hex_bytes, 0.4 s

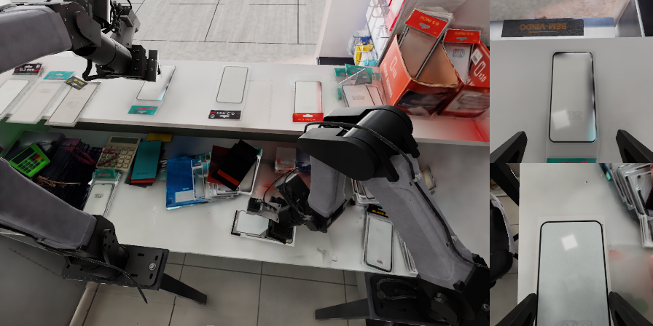R 28 727 252, -59 80 10, 19 2 98, 72. L -275 384 523, 6 80 60, 99 2 -12, 91. Camera 804, -4 84 54, 100 5 0

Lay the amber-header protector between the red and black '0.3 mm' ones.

B4372549E5AA8829BF46F8058007FE800800800000
